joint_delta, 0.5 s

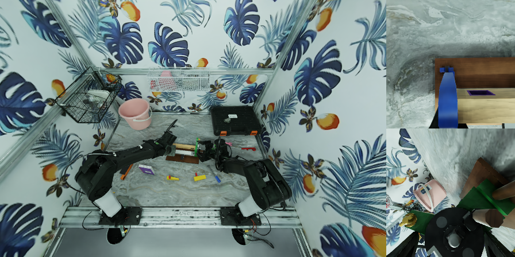R joints 19 93 34 32 -28 109, 357 -97 97, 57 71 -42, -65 8 -75, 81. L joints -30 103 66 -25 -14 -25, 361 89 67, 49 -6 -87, -12 -99 0, 12. Camera -56 -61 808, 63 0 -78, 0 -100 0

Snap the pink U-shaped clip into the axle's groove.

R493500494498506502501 L500500500500500500488
